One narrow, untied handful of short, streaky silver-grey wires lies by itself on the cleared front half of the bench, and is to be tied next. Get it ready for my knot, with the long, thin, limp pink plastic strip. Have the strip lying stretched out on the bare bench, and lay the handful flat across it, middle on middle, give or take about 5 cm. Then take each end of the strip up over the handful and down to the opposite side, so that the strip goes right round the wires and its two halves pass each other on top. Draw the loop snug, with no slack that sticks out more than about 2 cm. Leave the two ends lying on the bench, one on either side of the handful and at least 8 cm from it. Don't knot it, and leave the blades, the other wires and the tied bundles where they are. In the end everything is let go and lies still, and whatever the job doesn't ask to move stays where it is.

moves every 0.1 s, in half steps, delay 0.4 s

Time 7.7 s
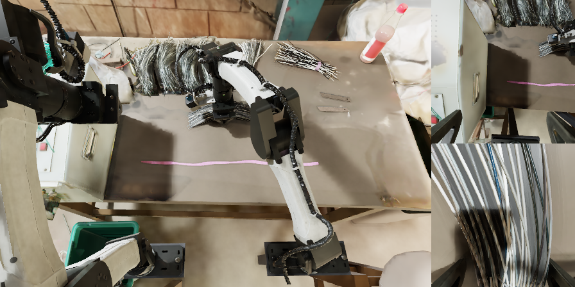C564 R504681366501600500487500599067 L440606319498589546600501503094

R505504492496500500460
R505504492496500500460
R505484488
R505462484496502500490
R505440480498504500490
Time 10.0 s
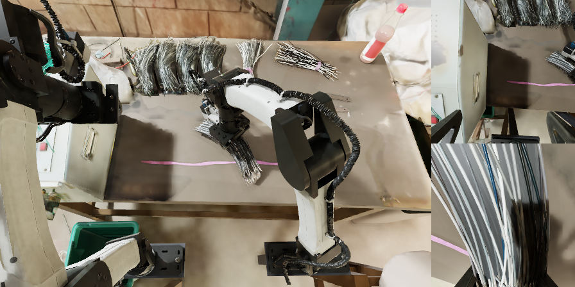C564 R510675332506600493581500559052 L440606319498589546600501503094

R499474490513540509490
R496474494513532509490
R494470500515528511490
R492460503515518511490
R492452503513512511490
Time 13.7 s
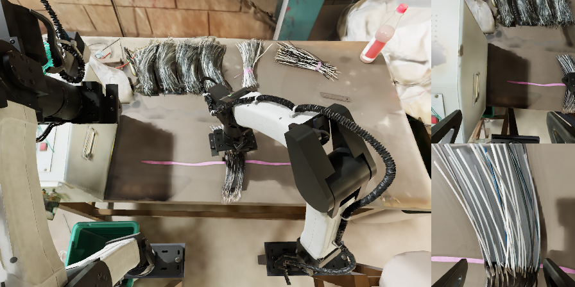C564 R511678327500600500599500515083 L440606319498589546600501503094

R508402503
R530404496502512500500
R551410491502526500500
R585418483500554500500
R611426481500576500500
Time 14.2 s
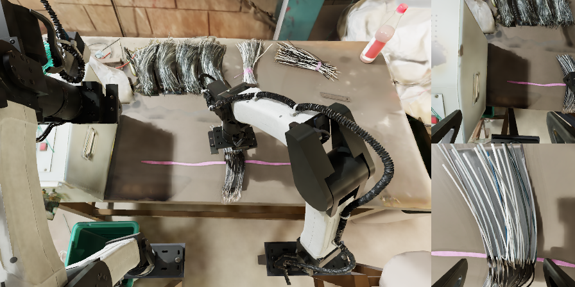C564 R511673327501600499599499515083 L440606319498589546600501503094

R628442472496592498500
R631458464494596498500
R623476464494596498460
R617486463494592498460
R612498465496592500463
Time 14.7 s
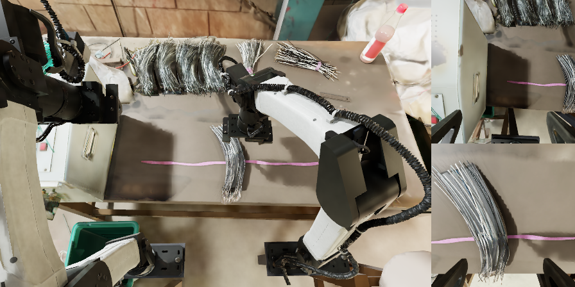C564 R525660328499600502599501484083 L440606319498589546600501503094

R614508469498594500483
R612516475502594500491
R607520487506594498500
R597520494508586499500
R590518500510580497500
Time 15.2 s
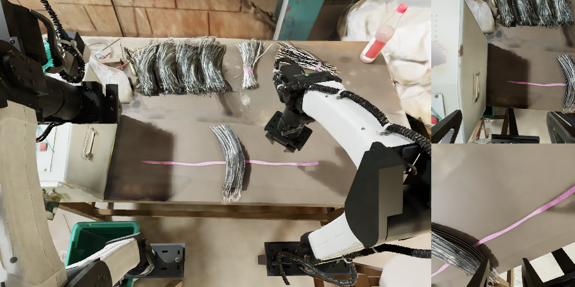C564 R547661323501600498576498435031 L440606319498589546600501503094

R574514501510566497500
R562512502508556497500
R540504503506538498500
R522498503504522498500
R510498501502512498500
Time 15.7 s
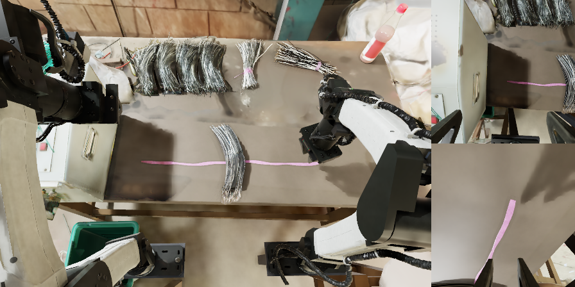C564 R569668318499600497526497403027 L440606319498589546600501503094

R506498498500508500500
R504498496
R504498494
R504498494
R504498496
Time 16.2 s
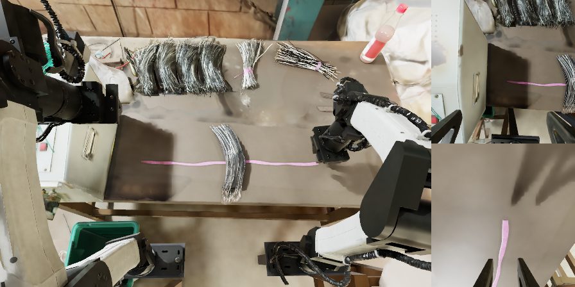C564 R573669319500600500512500401027 L440606319498589546600501503094

R502498496
R500498496
R500498496
R500498496
R500498496
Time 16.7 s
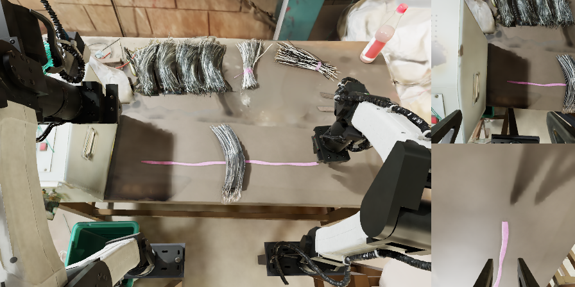C564 R574669319500600500509500400027 L440606319498589546600501503094

R498498496
R498498496
R498498496
R498498498
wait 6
R502508502
R502516500
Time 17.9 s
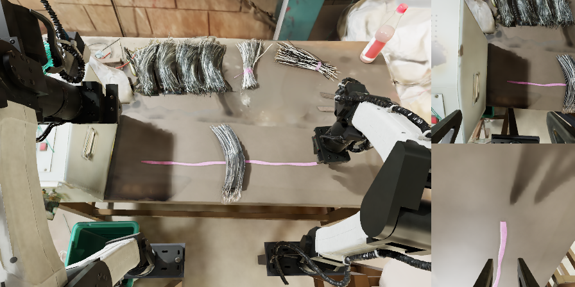C564 R574669318500600499509499400027 L440606319498589546600501503094

R502530500502498498500
R502544502
R505548508
R507548516506498498500
R507544518506496498500
R507540518506496498500
R507534518506496498500
R507532516504498498500
R507530514
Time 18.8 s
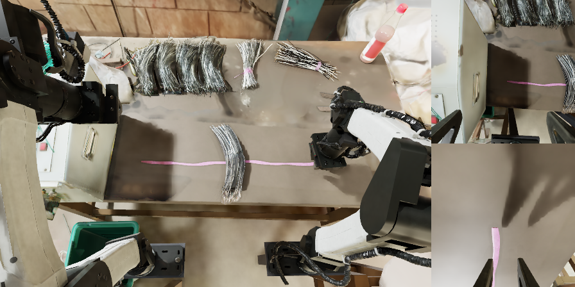C564 R573676316499600497509497400027 L440606319498589546600501503094

R505528512
R505524510
R505520508
R505518508
R505518508
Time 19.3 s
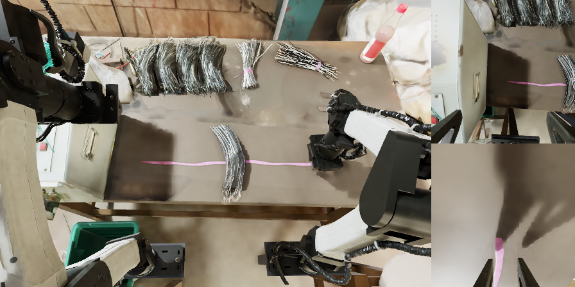C564 R574679317499600498509498400027 L440606319498589546600501503094

R505516508
R503516508
R504514506
R504508504
R504502504
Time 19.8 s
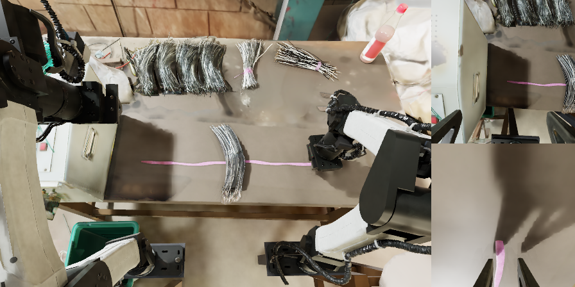C564 R574680318499600498509498400027 L440606319498589546600501503094

hold
hold
hold
hold
hold
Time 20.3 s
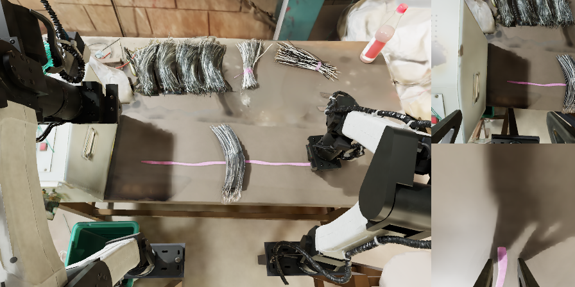C564 R574681318499600499509499400027 L440606319498589546600501503094

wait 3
R502504502
R502506502
R502508500
R502510500
R502510500
R502510498
R502510500
R502510500
R502510500
R502510500
R502510500
R502510498
R502510500
R502510500
R502510500
R502510500
R502510500
R502510500500500498474
R502510498500500498474
R501510492498500500491
R499510488
R499510488
R499510488
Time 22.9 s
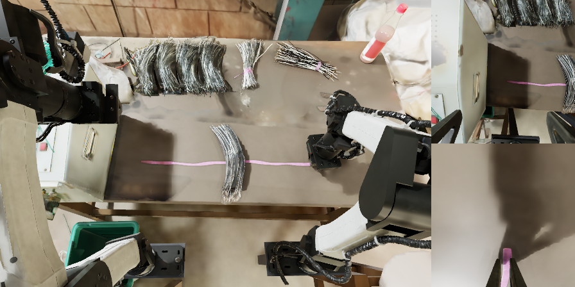C564 R574681319500600501510501401006 L440606319498589546600501503094

R499510488
R499510488
R491484487499494484500 L491496491500492500500
R485460489504486466500 L479492481500484500500
R477432488510478444500 L466486466502472502500
R472404494516474431500 L455480451502462502500
R472382498520470433500 L448472437506452502500
R475378488516470439500 L445470426506448502500
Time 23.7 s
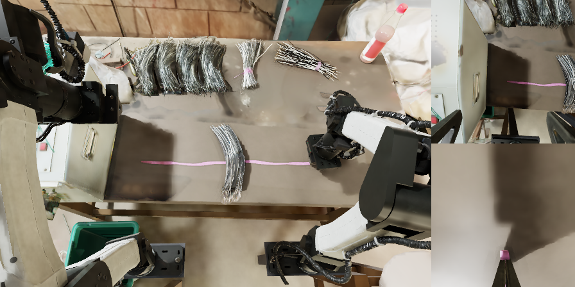C564 R574681319505600501514500401002 L440606319498589546600501503094

R465372480513456455500 L443470424508446503500
R453360483514438471500 L443472426508446503500
R431350490515414481500 L446472430508450503500
R412352490511396485500 L450474435508454503500
R391376485505386486500 L461476445508460503500
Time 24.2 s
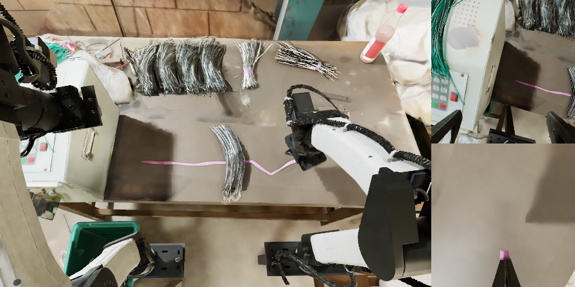C564 R564668319534593516539501408002 L430603312486587547596501526094

R379396482499382488500 L471478454508468503500
R367418477499378492500 L486482467506478502500
R357430477502374498500 L494486476504486502500
R355452475504374504500 L501488484504492502500
R353464477505374508500 L501488484502494502500
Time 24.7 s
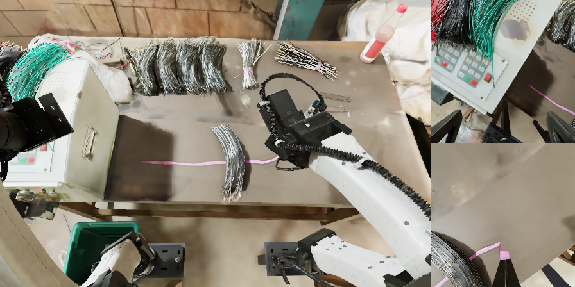C564 R543645318523587543588501452002 L419599301471585545584499554094

R349482484509374517500 L501488484502494502500
R343498486509374523500 L501488484502494502500
R346524488507374516500 L501490486502494502500
R347538486507376510500 L501494490
R350548488506374504500 L500498496
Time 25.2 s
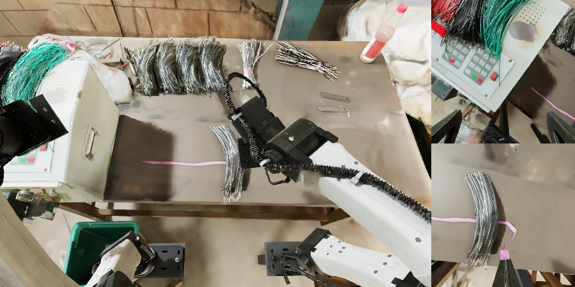C564 R522643314495590544598496518002 L418598300470584545582499557094

R354552493502372498500 L498502500
R364554499500378498500
R363546509500384504500
R377536506502400498500
R390534501505414488500
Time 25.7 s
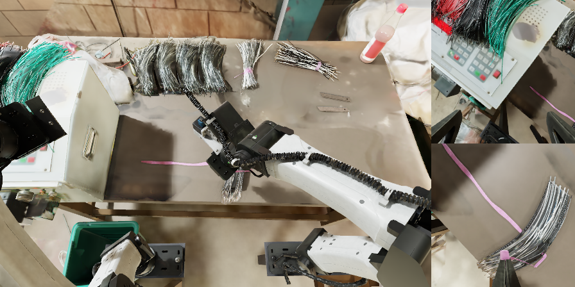C564 R498661311472594519555500583002 L418597298467583545580499560094

R410524494504430476500
R432520492502446466500
R458510491502464464500
R479502489500476466500
R491492485500484472500
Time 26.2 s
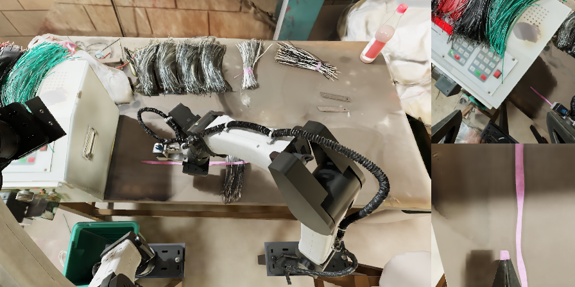C564 R479676313477597501505500600002 L418597298467583545580499560094

R493486488500488476500
R497486484499492484500
R499486484499494490500
R499484484496496494500
R497486484496496496500
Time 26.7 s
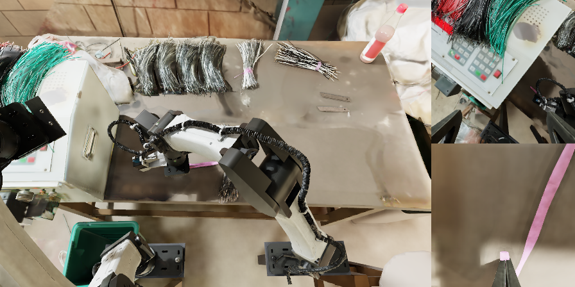C564 R470682315497600501484499599002 L418597298467583545580499560094

R497484484496496496500
R497484484496496496500
R495486486
R495488490
R498492496
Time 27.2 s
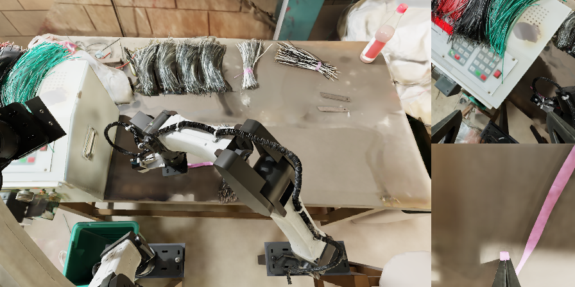C564 R470682314500600501483499599002 L418597298467583545580499560094

hold
hold
R496498502
R496498502
hold
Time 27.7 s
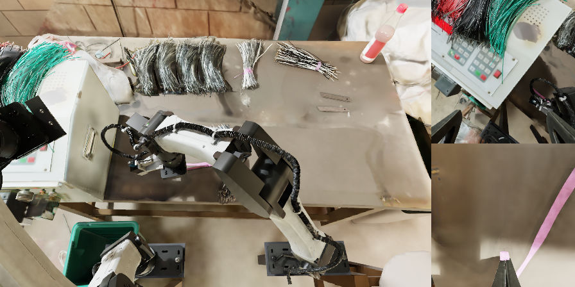C564 R470680312502600500482501598002 L418597298467583545580499560094

hold
hold
R498500500500500502526
R498500500500500502526
R498500500500500502517
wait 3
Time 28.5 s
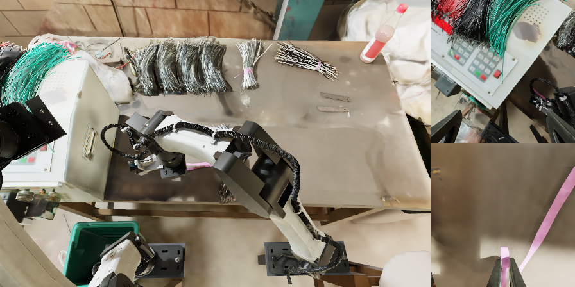C564 R470680312502600500482500598017 L418597298467583545580499560094

R494486502500500504500
R492472503
R486458507501500508500
R481448509501502510500
R471452512499510512500
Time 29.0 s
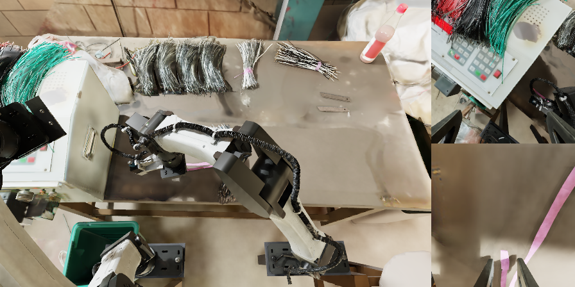C564 R470680312502600500482501598026 L418597298468583545580499560094

R459454515499518516500
R436462524499532520500
R424478527495544522500
R428498525489548517500
R439506518487548515500
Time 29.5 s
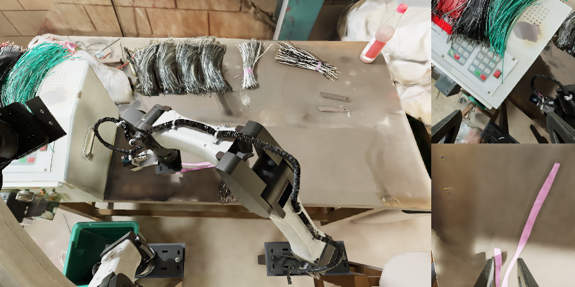C564 R464673315494600502482497598026 L418597298468583545580499560094

R468508506488536507500
R488506499490524503500
R498504496492516499500
R500506496494512498500
R500504498496510498500
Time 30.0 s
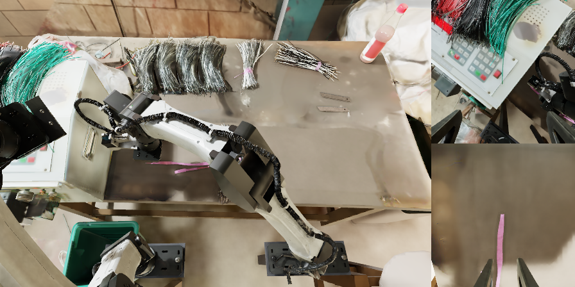C564 R450669321480598504504497600026 L418597298468583545580499560094

R500506498496508498500
R500508498496506498500
R500506498
hold
hold
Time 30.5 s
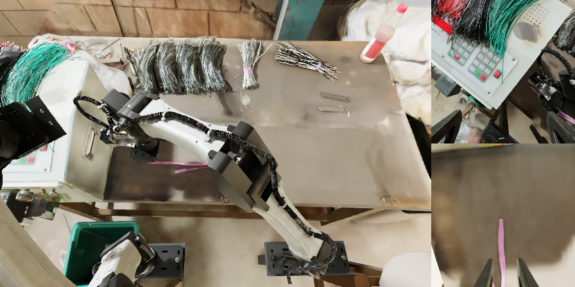C564 R449669321480598503510499600026 L418597298467583545580499560094

hold
hold
R496508500
R494518498
R492530497
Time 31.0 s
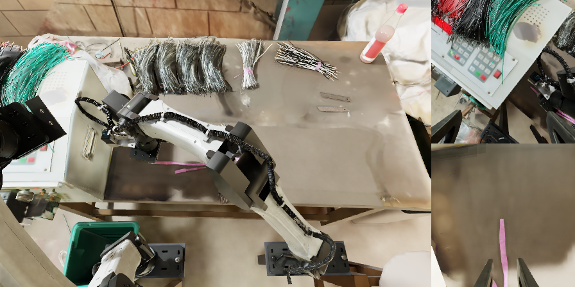C564 R449670321481598502512501599026 L418597298467583545580499560094

R488544495500498498500
R488550493
R488554495
R490544499
R492540501
R494538502
R496538502
R498536500
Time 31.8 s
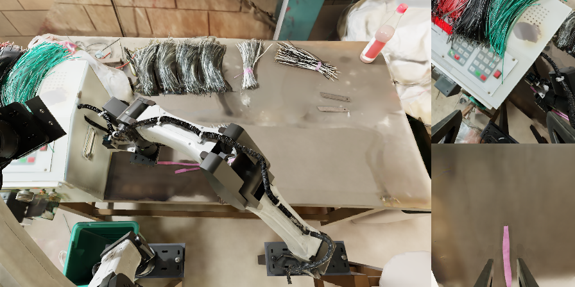C564 R449676319483599500511502599026 L418597298467583545580499560094

R498532500
R498526500
R498522500
R498522500
R500522500
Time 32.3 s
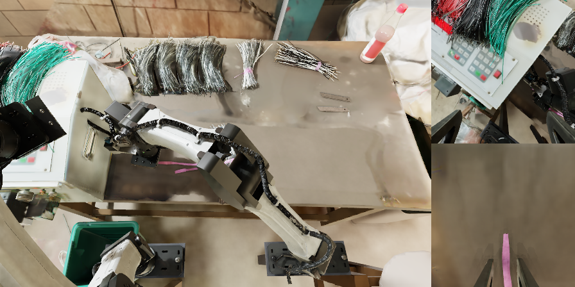C564 R448680320482598500511502599026 L418597298467583545580499560094

R500522498
R500518498
R498510500
R498510500
R498510500
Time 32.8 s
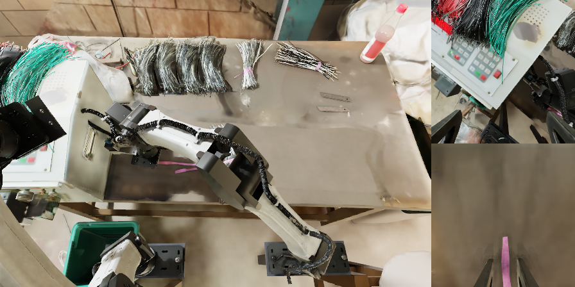C564 R448681320482598501511501599026 L418597298467583545580499560094

R498508500
R498508500
R498510500
R498510500
R498508500
R498508500
R498510500
R498508500502500498474
R498510500502500498474
R502508496500500498491
R504508496
R504508496
R504508496
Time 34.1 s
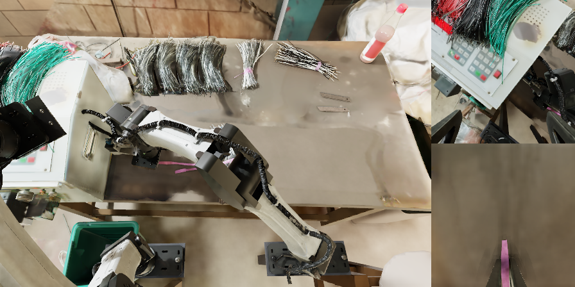C564 R447681320481598502511501599006 L418597298467583545580499560094

R504508496
R504508496
R510484495503506508499
R518460495507512520499
R530432496510522535499
R536404498509530547499
R534374508513540553499
R518342527520548559499
R520316537525564554499
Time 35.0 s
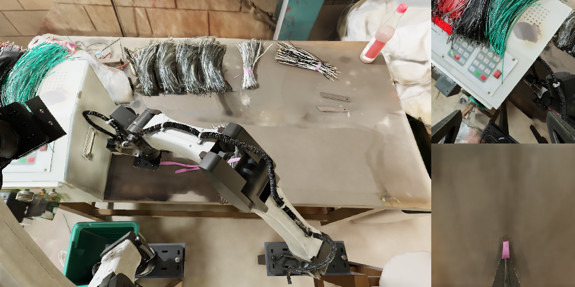C564 R450681318476597505515498599002 L418597298467583545580499560094

R536310534525580542499
R568322528520600531499
R599340522515616523499
R632372506505624514499
R656396500499630508499
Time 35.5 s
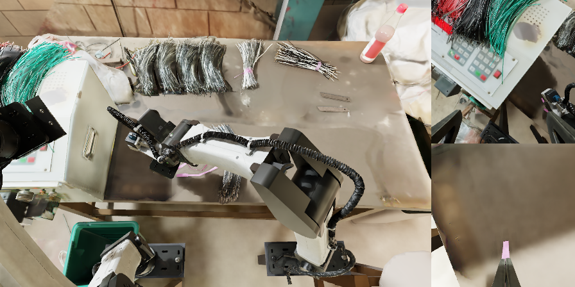C564 R461667314461591516539501592002 L418597298467583545580499560094

R679422495498632504499
R689438492500634500499
R691460488500634496499
R689478488501634492499
R687500490501632486499
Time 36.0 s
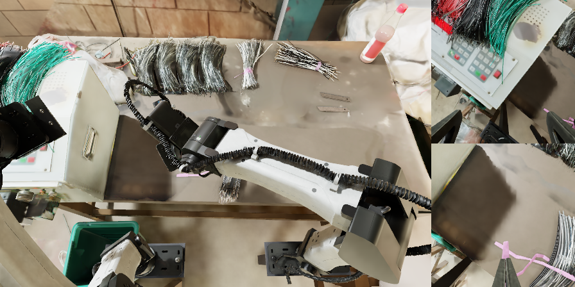C564 R477643316471585544588505548002 L418597298467583545580499560094

R685514492501632482499
R679530491501628484499
R671546487499624488499
R657560488496620500499
R643566491493618510499
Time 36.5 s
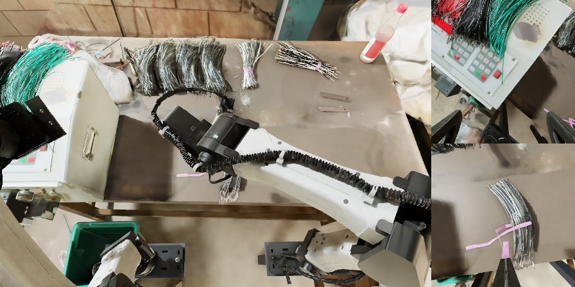C564 R507642314514588546593504465002 L418597298467583545580499560094

R623576494491610515499
R598586498493602520499
R574582501496582530499
R560574504500568538499
R546556507503552546499
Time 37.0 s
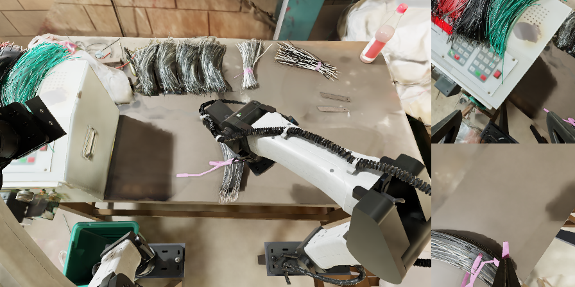C564 R536658314539590517541499409002 L418597298467583545580499560094

R535546512505540550499
R523530514507522547499
R515520513508510539499
R509508513508500529499
R507502508509496523499
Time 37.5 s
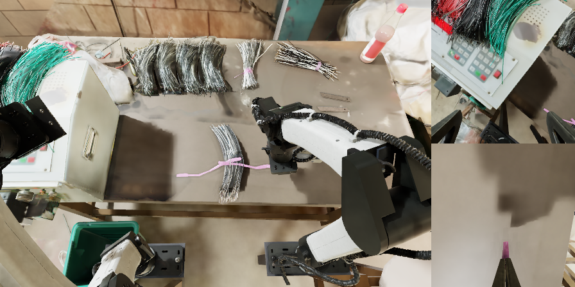C564 R550674313524597497496498400002 L418597298467583545580499560094

R508494505507494514499
R506490502506494506499
R506492500504494502499
R508492499504494502499
R508492499504494500499
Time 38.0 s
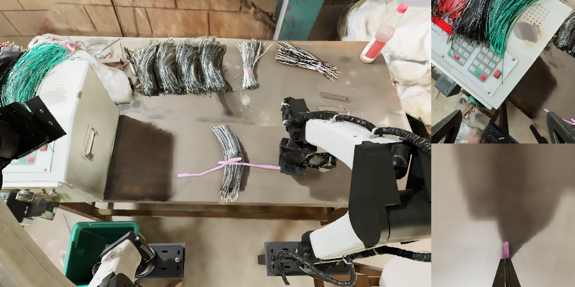C564 R553680314503600497485498401002 L418597298467583545580499560094

R508492499
R508492499
R508492499
R508492499
R508492499
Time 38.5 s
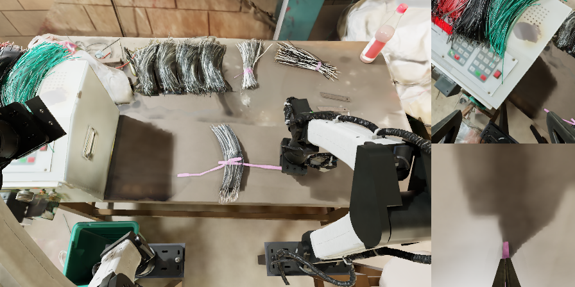C564 R553680314501600498486498401002 L418597298467583545580499560094

R508492499
R508492499
R508492499
R512490499
R518490497
R522488497
R526488498
R526488498
R524488498502496494499
R524490498503496492499
R524490500505498492499
R524488500505498492499
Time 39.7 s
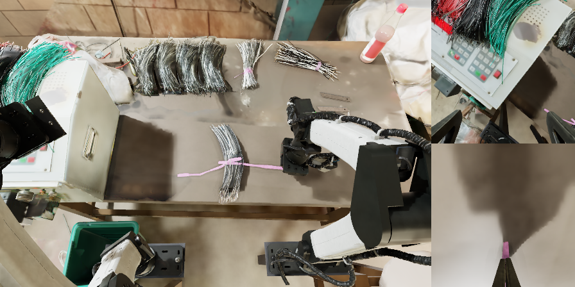C564 R553680314498600498486497401002 L418597298467583545580499560094

R524490500505498492499
R524490500505498492499
R522490499503498492499
R518490499501498492499
R512490499500498494499
R502490498
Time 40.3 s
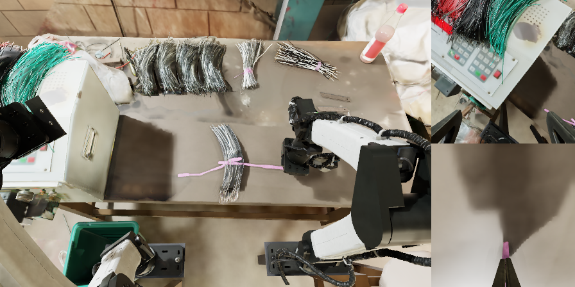C564 R554680314497600499487498401002 L418597298467583545580499560094

R498492496
R496494496
R494498494
R494498494
R496498494
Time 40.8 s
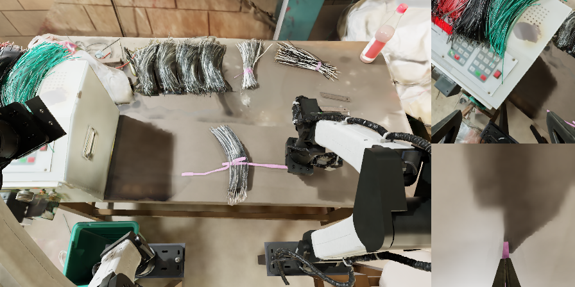C564 R557679315501600500488501401002 L418597298467583545580499560094

R496498496
R496498498
R496498502
R496498504
R496498504
